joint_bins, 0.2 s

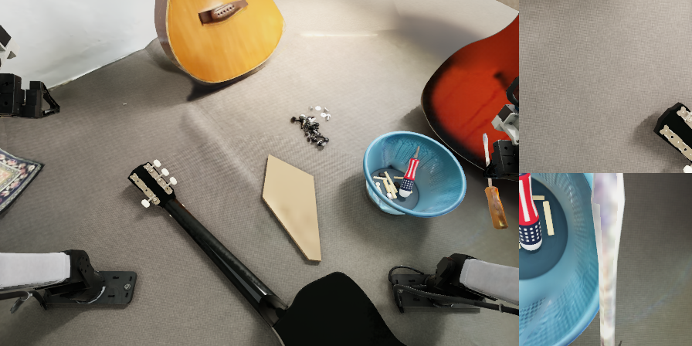R joints -23 71 72 -80 -3 -19, 208 -477 197, 20 -2 -98, -6 -100 0, 6. L joints 12 77 99 -84 6 12, 277 446 313, 48 1 -88, -1 -100 -2, 92. Camera -84 5 707, 49 1 -87, 1 -100 0

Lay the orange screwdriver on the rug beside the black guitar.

100 129 129 119 126 99 0 128 128 128 128 128 128 255
